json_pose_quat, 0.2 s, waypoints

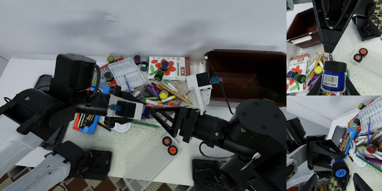R 141 -16 217, 34 90 -28, 31 -39 -87, 59. L 152 37 185, 6 -86 -50, -95 10 -29, 33. Camera 50 2 557, 36 8 -93, 8 -100 -5
{"right": {"position": [0.141, -0.016, 0.217], "rotation": [0.552, -0.800, -0.032, -0.233], "gripper": 0.059}, "left": {"position": [0.152, 0.037, 0.185], "rotation": [0.274, 0.523, -0.690, 0.418], "gripper": 0.033}}

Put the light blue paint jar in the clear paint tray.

{"right": {"position": [0.143, -0.008, 0.213], "rotation": [0.589, -0.768, -0.032, -0.250], "gripper": 0.060}, "left": {"rotation": [0.273, 0.524, -0.690, 0.419], "gripper": 0.023}}
